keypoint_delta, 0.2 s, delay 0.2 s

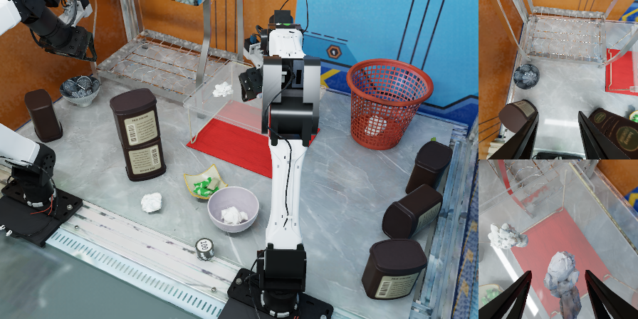R 51 658 953, -24 86 44, 88 0 48, 77. L -377 554 965, 21 81 54, 93 0 -37, 57. Camera 807, 0 68 73, 100 0 0

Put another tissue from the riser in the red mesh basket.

R501501500539500519466499479 L500500500504500498496500501
